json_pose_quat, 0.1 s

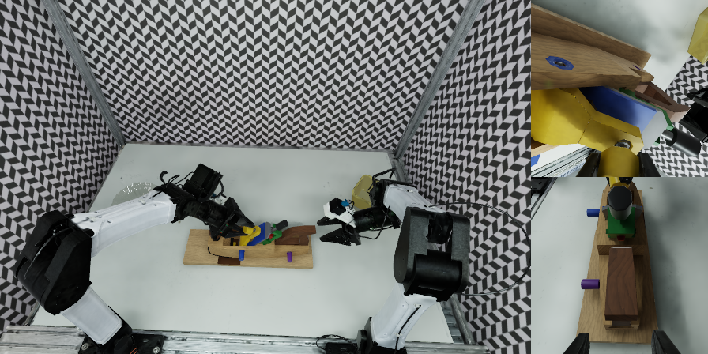R 287 -205 126, -3 86 -51, 100 3 0, 45. L 281 9 133, 2 -74 -67, 47 -58 66, 27. Camera -110 -51 817, 65 2 -76, 4 -100 1
{"right": {"position": [0.287, -0.205, 0.126], "rotation": [0.357, -0.605, -0.622, -0.346], "gripper": 0.045}, "left": {"position": [0.281, 0.009, 0.133], "rotation": [0.397, 0.885, 0.225, -0.091], "gripper": 0.027}}

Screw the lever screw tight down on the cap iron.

{"right": {"position": [0.288, -0.188, 0.114], "rotation": [0.358, -0.609, -0.618, -0.345], "gripper": 0.046}, "left": {"position": [0.284, 0.005, 0.135], "rotation": [0.406, 0.886, 0.207, -0.081], "gripper": 0.000}}
